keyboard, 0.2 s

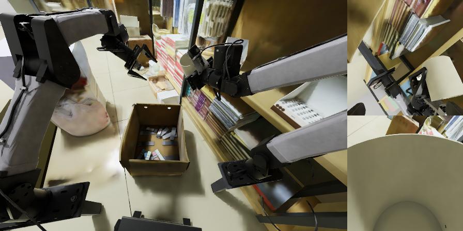R 114 246 482, -32 32 89, 73 -51 45, 84. L -88 256 490, 86 51 -11, 45 -62 65, 91. Camera 277, 6 75 66, 100 -8 0

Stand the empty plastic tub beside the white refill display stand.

R> d26 r9 e6 j4 x41 L> a2 f5 w1 k1
